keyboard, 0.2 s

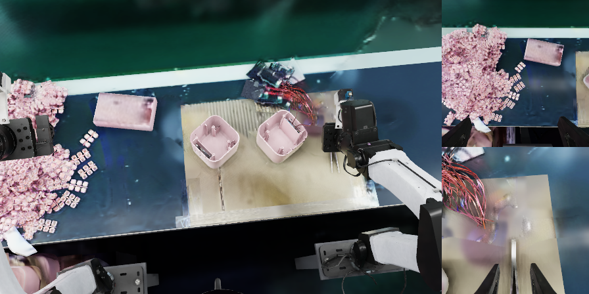R 292 920 348, -2 84 54, 100 0 3, 35. L -358 648 238, -7 89 46, 99 2 11, 95. Camera 958, 0 95 31, 100 0 0

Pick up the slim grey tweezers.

R> f7 w3 x1
